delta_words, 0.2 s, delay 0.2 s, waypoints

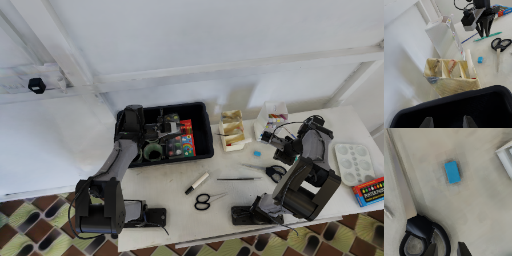R 341 813 318, -21 97 13, 53 0 85, 20. L -49 686 375, 96 21 19, 10 39 -92, 29. Camera 900, -1 87 49, 100 2 0

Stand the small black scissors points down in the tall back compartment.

R left 52 up 7 near 21 tipnear 4 ccw 7 tipright 3 open 5 L right 0 tipaway 0 open 1
